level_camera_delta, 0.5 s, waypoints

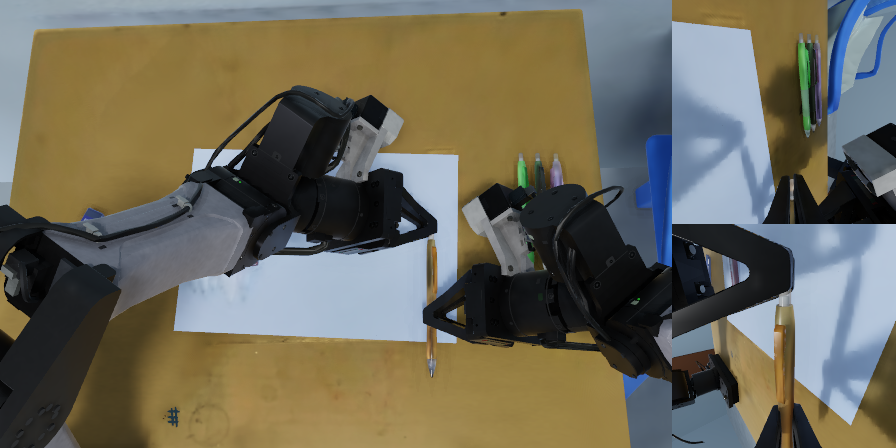R 40 817 196, -78 63 7, 63 77 7, 9. L 28 806 284, 78 62 4, 62 -78 -12, 4. Camera 871, -7 94 34, 100 7 0

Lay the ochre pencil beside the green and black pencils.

R499485525511507502491 L499515464486508503496
